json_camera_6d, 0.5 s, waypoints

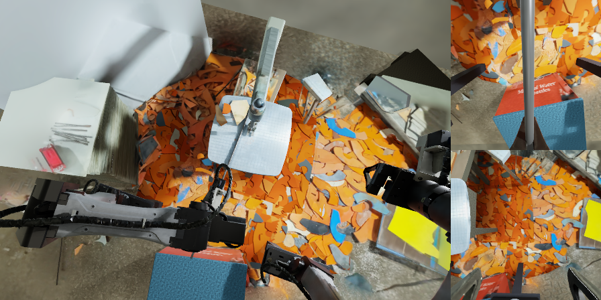R 354 62 454, 14 -19 97, 95 30 -8, 93. L -51 198 631, 3 20 98, 93 35 -10, 4. Camera 655, 0 -26 -97
{"right": {"position": [0.354, 0.062, 0.454], "rotation": [0.272, -0.936, -0.223, 0.952, 0.295, -0.076], "gripper": 0.093}, "left": {"position": [-0.051, 0.198, 0.631], "rotation": [0.363, -0.915, 0.177, 0.931, 0.350, -0.101], "gripper": 0.004}}

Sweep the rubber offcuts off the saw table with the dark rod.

{"right": {"position": [0.354, 0.062, 0.454], "rotation": [0.272, -0.936, -0.223, 0.953, 0.295, -0.075], "gripper": 0.093}, "left": {"position": [-0.026, 0.223, 0.623], "rotation": [0.035, -0.974, 0.223, 0.999, 0.029, -0.028], "gripper": 0.000}}
